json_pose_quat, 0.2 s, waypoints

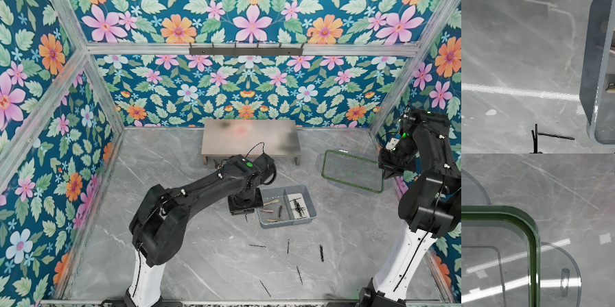R 384 -441 155, -2 1 -100, -34 -94 0, 1. L 276 23 108, 5 -5 -100, 15 -99 6, 1. Camera -117 69 886, 63 0 -78, 0 -100 0
{"right": {"position": [0.384, -0.441, 0.155], "rotation": [0.001, -0.985, 0.172, 0.013], "gripper": 0.001}, "left": {"position": [0.276, 0.023, 0.108], "rotation": [0.029, 0.997, 0.074, 0.023], "gripper": 0.001}}

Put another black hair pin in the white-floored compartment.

{"right": {"position": [0.384, -0.442, 0.155], "rotation": [0.001, -0.986, 0.166, 0.008], "gripper": 0.000}, "left": {"position": [0.275, 0.024, 0.107], "rotation": [0.028, 0.997, 0.072, 0.023], "gripper": 0.000}}
